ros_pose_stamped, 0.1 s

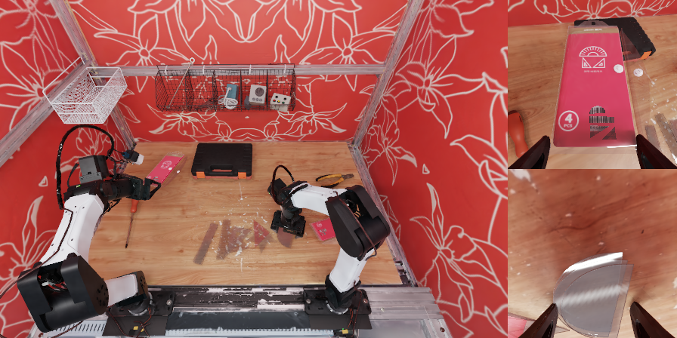R 228 -173 17, -3 -1 -100, -30 -95 2, 70. L 316 309 207, 68 -35 -64, -33 -93 15, 80. Camera -197 -51 848, 67 0 -74, -1 -100 0
right_pose: {position: {x: 0.2277, y: -0.1730, z: 0.0171}, orientation: {x: 0.988, y: -0.152, z: -0.011, w: 0.009}}
right_gripper: {position: 0.0697}
left_pose: {position: {x: 0.3157, y: 0.3090, z: 0.2066}, orientation: {x: 0.898, y: -0.122, z: 0.399, w: 0.139}}
left_gripper: {position: 0.0798}

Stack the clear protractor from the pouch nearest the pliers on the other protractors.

right_pose: {position: {x: 0.2314, y: -0.1690, z: 0.0338}, orientation: {x: 0.988, y: -0.153, z: -0.005, w: 0.000}}
right_gripper: {position: 0.0712}
left_pose: {position: {x: 0.3157, y: 0.3090, z: 0.2066}, orientation: {x: 0.898, y: -0.123, z: 0.398, w: 0.139}}
left_gripper: {position: 0.0388}
